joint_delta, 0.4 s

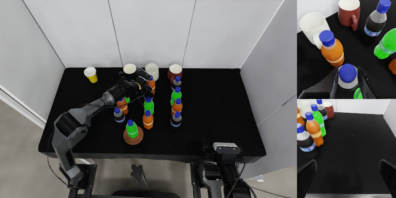R joints -1 -1 -30 -3 66 -1, 96 -319 199, 88 -5 -48, -3 -100 5, 99. L joints -43 107 -90 5 34 -4, 405 -30 158, 51 -42 -75, -64 -77 -1, 29. Camera -126 -47 912, 52 2 -85, 0 -100 -2

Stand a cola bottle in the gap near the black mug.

L612467442483561513483
